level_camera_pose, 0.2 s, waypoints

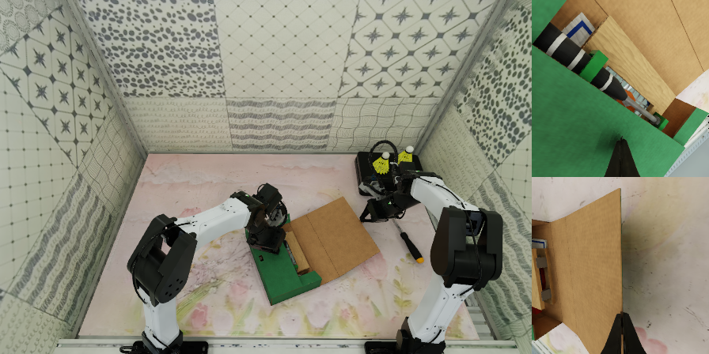R 313 791 480, -48 87 11, 85 43 31, 2. L 29 802 374, 40 91 -11, 82 -41 -40, 0. Camera 882, 0 77 64, 100 0 0
R578698370452587511585543531002 L507700344540591489582459460000

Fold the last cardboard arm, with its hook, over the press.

R580696370489596527596502529000 L507701344539592491582461459000
